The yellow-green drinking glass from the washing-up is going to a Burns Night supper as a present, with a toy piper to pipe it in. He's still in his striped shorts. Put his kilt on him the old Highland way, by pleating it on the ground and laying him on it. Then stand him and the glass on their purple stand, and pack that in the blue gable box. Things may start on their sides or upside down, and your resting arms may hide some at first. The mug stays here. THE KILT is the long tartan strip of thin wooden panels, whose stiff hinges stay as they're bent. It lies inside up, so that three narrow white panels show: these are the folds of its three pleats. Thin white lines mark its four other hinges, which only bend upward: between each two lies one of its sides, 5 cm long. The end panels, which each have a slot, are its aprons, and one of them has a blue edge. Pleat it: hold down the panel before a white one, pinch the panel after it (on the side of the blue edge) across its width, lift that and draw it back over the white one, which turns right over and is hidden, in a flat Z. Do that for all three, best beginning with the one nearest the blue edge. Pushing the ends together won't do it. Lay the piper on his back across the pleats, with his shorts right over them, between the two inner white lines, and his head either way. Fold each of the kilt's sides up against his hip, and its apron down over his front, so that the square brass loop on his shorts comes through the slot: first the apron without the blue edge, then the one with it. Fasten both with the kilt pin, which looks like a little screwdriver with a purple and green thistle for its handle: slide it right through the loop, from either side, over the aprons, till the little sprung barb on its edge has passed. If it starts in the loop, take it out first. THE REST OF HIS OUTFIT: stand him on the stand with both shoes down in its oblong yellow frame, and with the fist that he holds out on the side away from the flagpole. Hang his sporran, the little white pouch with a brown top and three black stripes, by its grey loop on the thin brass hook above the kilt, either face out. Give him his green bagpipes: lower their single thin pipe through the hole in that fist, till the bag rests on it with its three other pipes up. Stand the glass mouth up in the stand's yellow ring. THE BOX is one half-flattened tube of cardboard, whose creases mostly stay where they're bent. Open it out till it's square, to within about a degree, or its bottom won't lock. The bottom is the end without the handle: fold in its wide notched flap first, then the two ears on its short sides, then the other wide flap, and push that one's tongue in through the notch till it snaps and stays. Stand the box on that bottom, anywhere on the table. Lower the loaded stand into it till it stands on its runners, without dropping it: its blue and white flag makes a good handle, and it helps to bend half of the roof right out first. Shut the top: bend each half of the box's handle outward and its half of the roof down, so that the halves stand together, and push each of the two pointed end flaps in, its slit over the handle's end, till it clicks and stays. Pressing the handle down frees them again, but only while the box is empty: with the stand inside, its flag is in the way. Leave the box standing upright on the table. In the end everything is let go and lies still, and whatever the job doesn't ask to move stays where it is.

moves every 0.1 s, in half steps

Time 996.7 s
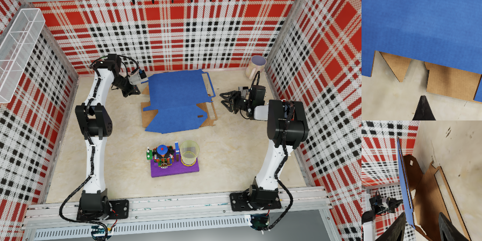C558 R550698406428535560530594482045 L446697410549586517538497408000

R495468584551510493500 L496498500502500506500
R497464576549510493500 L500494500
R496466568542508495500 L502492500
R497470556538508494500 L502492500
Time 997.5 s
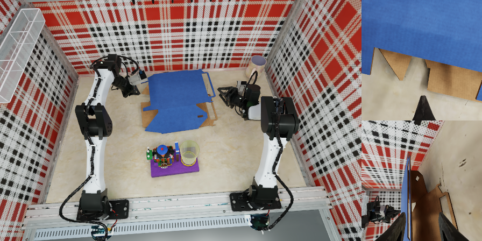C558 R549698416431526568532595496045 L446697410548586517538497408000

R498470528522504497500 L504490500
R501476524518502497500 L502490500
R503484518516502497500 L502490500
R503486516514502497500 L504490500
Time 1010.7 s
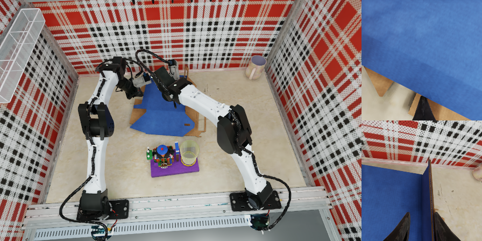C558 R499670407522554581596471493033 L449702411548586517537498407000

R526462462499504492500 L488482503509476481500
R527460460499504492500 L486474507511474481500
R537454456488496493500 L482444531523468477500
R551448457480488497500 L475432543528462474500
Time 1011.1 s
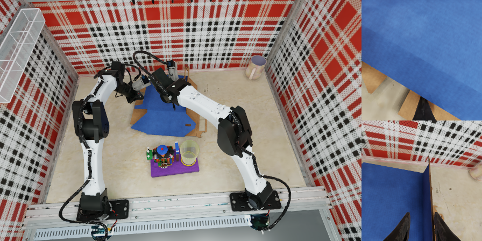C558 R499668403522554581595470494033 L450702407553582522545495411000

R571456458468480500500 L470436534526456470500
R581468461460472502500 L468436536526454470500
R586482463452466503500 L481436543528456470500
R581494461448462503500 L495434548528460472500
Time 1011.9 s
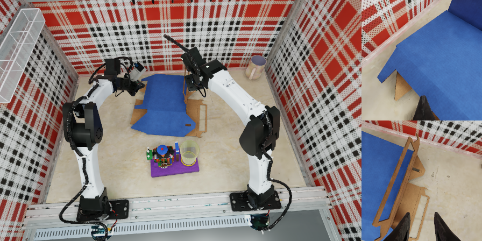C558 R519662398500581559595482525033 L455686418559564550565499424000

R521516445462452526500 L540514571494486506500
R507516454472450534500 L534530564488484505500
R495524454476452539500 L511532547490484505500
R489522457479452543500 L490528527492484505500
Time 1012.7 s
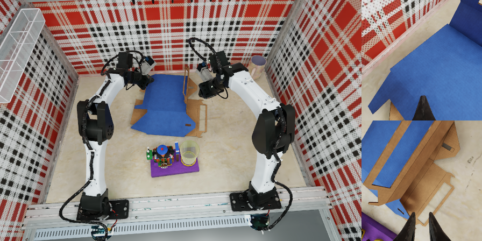C558 R522675391456585527580524555019 L464687424558566548566496425000

R485536447473454548500 L469498520504492504500
R488550439467454548500 L469498520504492504500
R488548439467454548500 L469498520504492504500
R488540437467456548500 L469498522504492504500
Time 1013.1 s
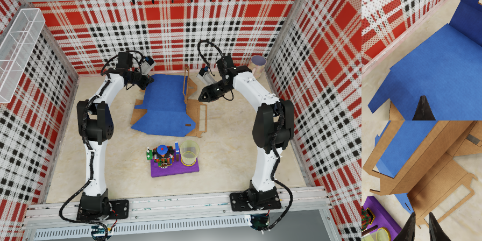C558 R522681388440579512567542562019 L464687424558566548566496425000

R488540433467460552500 L469498522506492504500
R488542429467462554500 L469500522506492504500
R488538439476470561500 L469502522504492504500
R487536447486478567500 L469504522504492504500
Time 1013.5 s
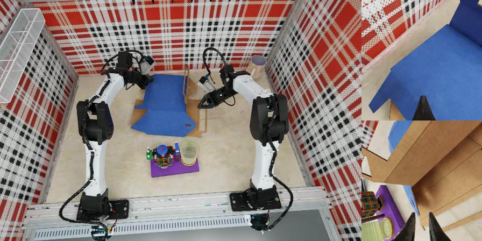C558 R521690383425566493548560564019 L464686424558566548566496425000

R485528459494484572500 L469502520504492504500
R484518473503488574500 L469504520504492504500
R483514479505492574500 L469504520504492504500
R487510477502492570500 L469504520504492504500
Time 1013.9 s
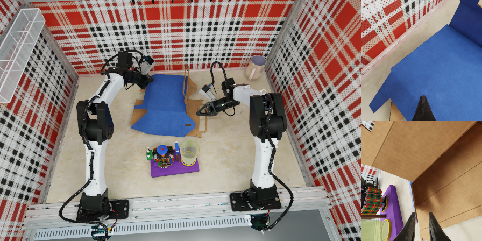C558 R519699380411544490528571565019 L464686424558566548566496425000

R491500479500494560500 L469504520504492504500
R491490479499494550500 L471504520504492504500
R492484475495496542500 L473504520504492504500
R492484475494496538500 L481506517504494504500
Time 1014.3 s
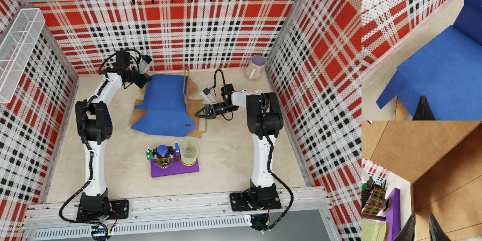C558 R517701380405530489515573567019 L462685426558565549567497426000

R490490471490496533500 L489512513502494504500
R492494469486498531500 L491512511502496504500
R496492470486498525500 L491512511502496504500
R500486474487496521500 L491512511502496504500
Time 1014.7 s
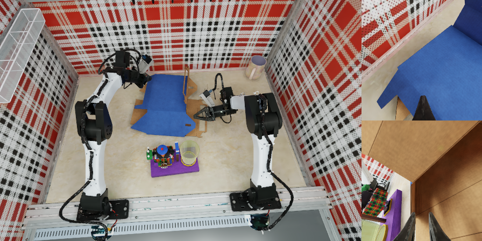C558 R515702379404524489510574566019 L461685426558565549567497426000

R505478482491498517500 L491512511502496504500
R511476487493498516500 L491512511502496504500
R511476485493498514500 L491512511
R509478485491498513500 L493508510
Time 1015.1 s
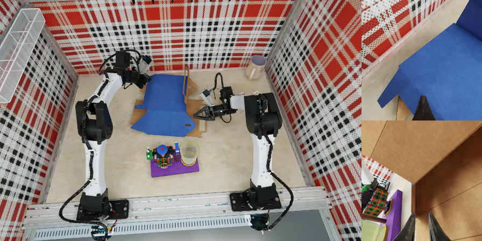C558 R515702379403523488510574567019 L461687426556566550568498426000

R507480482491498513500 L496502508
R507482480491498513500 L496496506
R507482480491498513500 L498494506
R509482481491498513500 L498494506
R509482483491500513500 L498494506
R509482483491500513500 L498494506
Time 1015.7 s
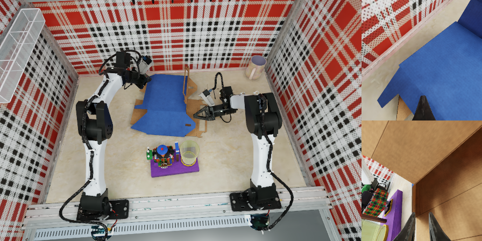C558 R515702379403523488510574567019 L461687426556566550568498427000

R507482480491498513500 L498494506
R507482478491498513500 L498494506
R507482478489498513500 L498496506
R509482479491498513500 L498496504
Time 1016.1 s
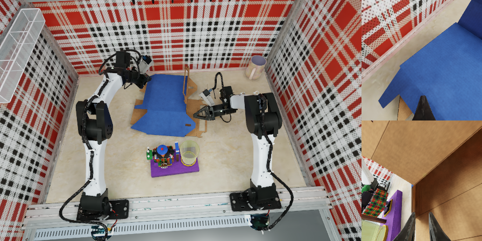C558 R515702379403523488510574567019 L461687427556566550568498427000

R509482479491498513500 L498498504
R509482479491498513500
R507482480491498513500
R507482480491498513500
R507482480491498513500
R507482480491498513500
R509482481491498513500
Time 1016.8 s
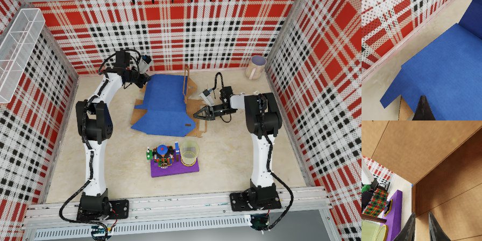C558 R515702379403523488510574567019 L460686427556566551568499427000

R509482481491498513500
R507482482491498513500
R507482484491500513500
R505482486491500513500
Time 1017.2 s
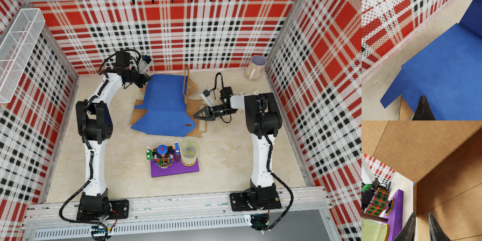C558 R515701378403523488509574567019 L460686427556566551568499427000

R507482486493500514500
R507484484491500513500
R507484482491500513500
R507484482491500513500
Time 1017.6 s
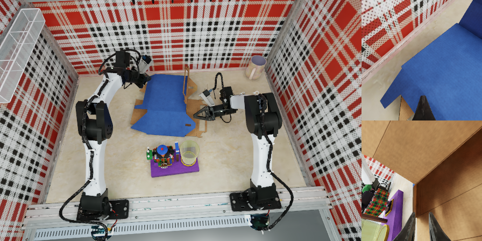C558 R515702379403522488509574567019 L460686427556566551568499427000

R507484482491498511500
R507482484493498512500
R507482484493498512500
R507482488493500512500
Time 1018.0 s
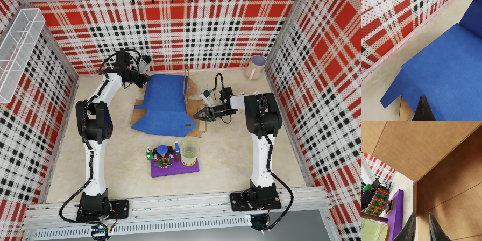C558 R515702378403523488509575566019 L460686427556566551568499427000

R507480488493500514500
R507480490493500514500
R507482488493500512500
R507482488493500512500
R507472478493500522507
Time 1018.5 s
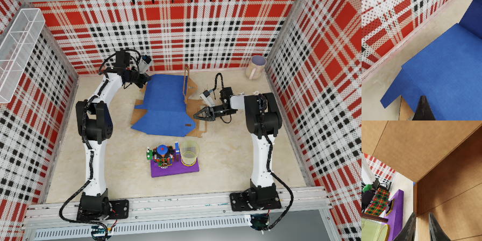C558 R515702378403522488509575566021 L460686427556566551568499427000

R510464471492498530507
R502466462492496528500
R498464468497496524500
R496466472499496520500
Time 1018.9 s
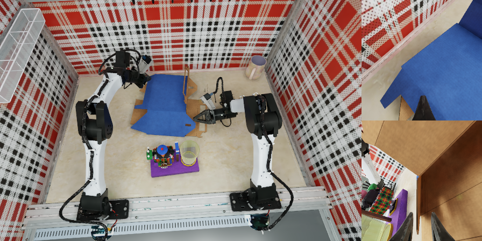C558 R515703375402516487504577563025 L460686427556566551568499427000

R497462478501496518500
R499456486503496516500
R501460490503498512500
R502466494501498508500
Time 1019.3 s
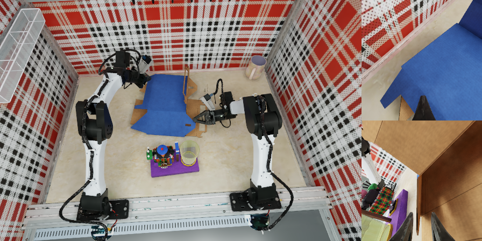C558 R515703375402515487503577564025 L460686427556566551568499427000

R504472496502500504500
R506478498502500502500
R506480500504502500500
R506478500
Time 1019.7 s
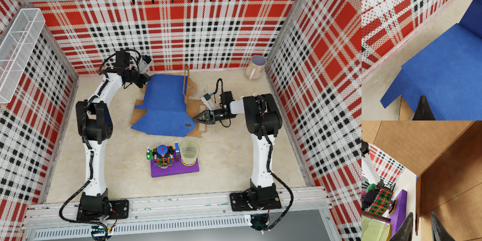C558 R515703375402516488504577564025 L460686427556566551568499427000

R506478498
R506476496
R504476494
R504474494
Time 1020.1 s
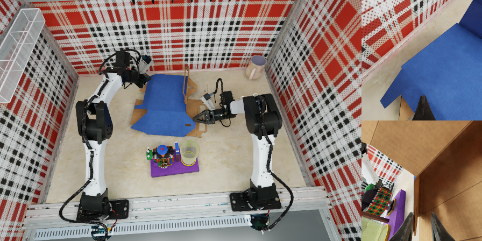C558 R515704376402517488505576565025 L460686427556566551568499427000

R504474494
R506474492
R506474492
R506476492
R504476492
R504474492
R504474492
R506476492
R506474492
R506474492
R505476490
R505476490
R505476490
R507476490
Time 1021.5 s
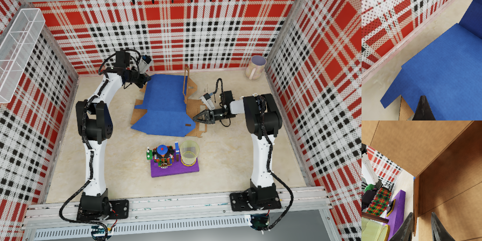C558 R515703376402517488506576565025 L460686427556566551568499427000

R507476490
R507476490
R505476490
R505476490
R507476490
R507476490
R507476490
R505476490
R505476490
R507476490
R507476490
R507476490
R507476490
R505476490
R505476490
R507476490
R507476490
R507476490
R505476490
R505476490
R507476490
R507476490
R507476490
R505476490
R505476490
R507476490
R507476490
R507476490
R505476490
R507476490
R507476490
R507476490
R503466486498498506510
R501458482496498506510
R491458479494498506506
R485462477492498507500
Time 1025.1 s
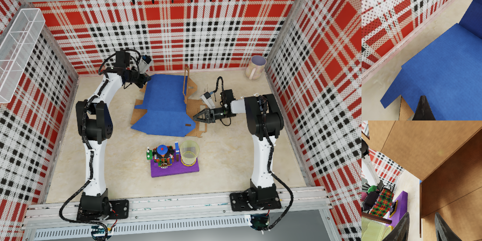C558 R514700375402517488506577564035 L460686427556566551568499427000

R471474476494498508500
R461482482496498506500
R455484489500498506500
R454480497504500506500
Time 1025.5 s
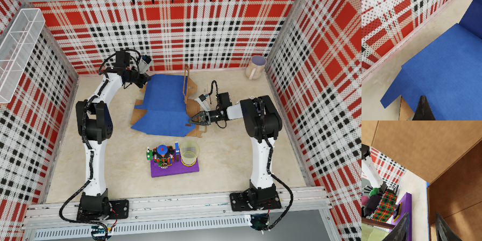C558 R508701371402516486504580560035 L460686427556566551568499427000

R458480501506502504500
R466484502506502504500
R472486502504502504500
R484492501
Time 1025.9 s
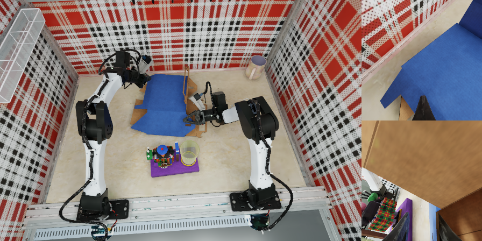C558 R502699372402514487503578562035 L460686427556566551568499427000

R488500497
R488506495
R487510491
R485512489
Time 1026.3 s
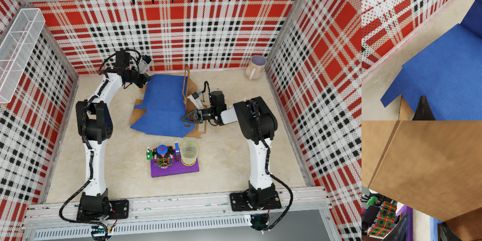C558 R499697372402514488503578563036 L460686427555566551568499427000

R485516487
R491516489
R495518490
R501518490
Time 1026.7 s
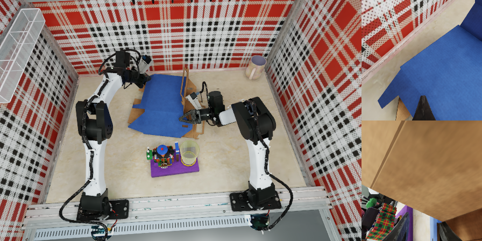C558 R497697372402514488503578563036 L460686427556566551568499427000

R503518490
R503518490
R503518490
R503518490
R503518490
R503518490
R503518490
R503518490
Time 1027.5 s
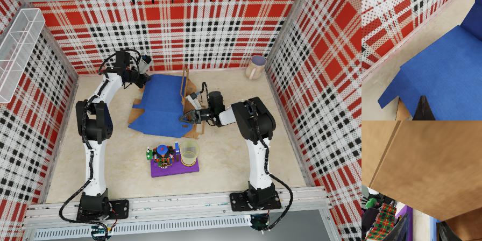C558 R497698372402514488503578563036 L460686427555566551568499427000

R503516490
R500510494
hold
hold
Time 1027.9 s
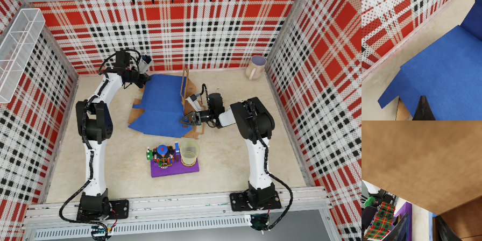C558 R498700371402514487503579562036 L460686427555566551568499427000

hold
R498504506504500498500 L518506499500498500500
R493510514504502496500 L538512496500496502500
R489508519510504497500 L552528497
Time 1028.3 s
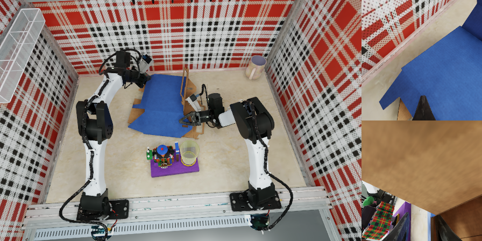C558 R497701371402515488504578562036 L461687428554566552569501428000

R486504525516506499500 L565542492494496502500
R491498521516504499500 L551534491494498500500
R493492518514502501500 L538530494496496500500
R495490516512502501500 L532532496496494500500
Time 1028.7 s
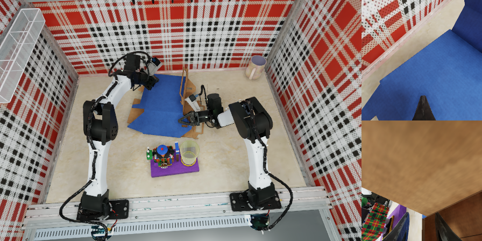C558 R496702373402516490506576565036 L470689427555566552568501427000

R495490514510500501500 L520530497494494500500
R495490512508500500464 L514534497494496500500
R495490512508500500464 L514540495494498498500
R500496504500500500485 L510536495
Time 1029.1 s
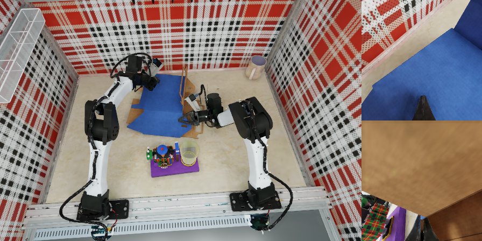C558 R496702373402516490506576565002 L471692427554566552569501428000

R502500500498502498500 L508530495
L508524495
L508514495
L508508495496500498500
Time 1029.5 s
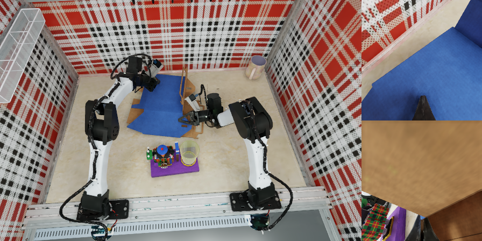C558 R496702373402516490506576564003 L471693427554566552569501428000

L508502495
L508496495498502498500
L508496495
L508496495
L508496495
L508496495
L506496494
L506496494
L506496494
